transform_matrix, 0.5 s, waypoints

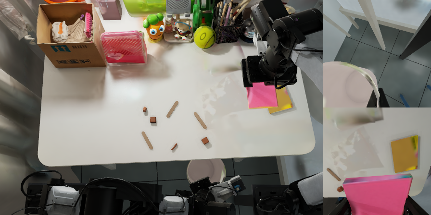R 286 -213 142, 1 0 -100, 5 -100 0, 70. L 43 -123 -86, 42 -46 -78, -87 -46 -20, 4. Camera -2 -1 851, 30 5 -95, 1 -100 -5
right matrix: 0.999 0.053 0.007 0.286 0.053 -0.999 0.000 -0.213 0.007 0.000 -1.000 0.142; gripper: 0.070
left matrix: 0.267 -0.866 0.423 0.043 -0.763 -0.458 -0.456 -0.123 0.589 -0.201 -0.783 -0.086; gripper: 0.004

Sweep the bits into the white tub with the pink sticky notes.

right matrix: 0.985 -0.090 0.146 0.304 -0.091 -0.996 0.002 -0.142 0.145 -0.015 -0.989 0.097; gripper: 0.064
left matrix: 0.268 -0.866 0.421 0.043 -0.760 -0.459 -0.461 -0.117 0.592 -0.197 -0.781 -0.082; gripper: 0.000
